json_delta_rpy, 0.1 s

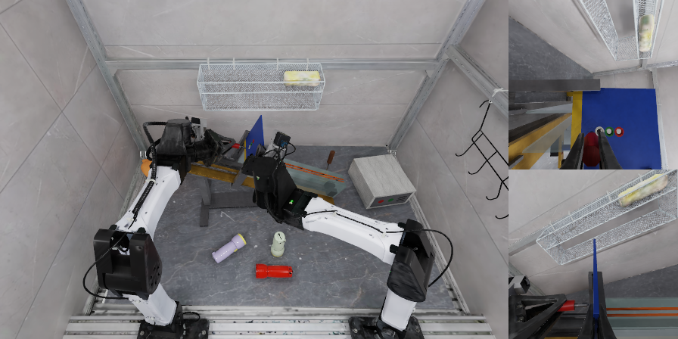R 402 51 363, 99 8 -8, 3 -90 -44, 4. L 461 141 322, 59 -73 -35, 2 -42 91, 16. Camera -114 72 896, 63 0 -77, -1 -100 0

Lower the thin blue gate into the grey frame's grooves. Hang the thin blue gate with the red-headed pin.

{"right": {"position": {"x": 0.1, "y": 0.7, "z": -1.0}, "rotation": {"roll": 0.0, "pitch": 0.0, "yaw": 0.2}, "grip": 0.00}, "left": {"grip": 0.00}}
